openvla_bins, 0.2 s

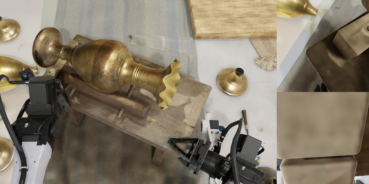R 92 140 747, -87 -39 32, 8 53 85, 33. L -262 25 817, -27 -23 93, 86 -49 13, 0. Camera 970, 3 -45 -89

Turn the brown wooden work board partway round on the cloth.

128 128 128 131 130 128 0 128 128 128 128 128 128 0
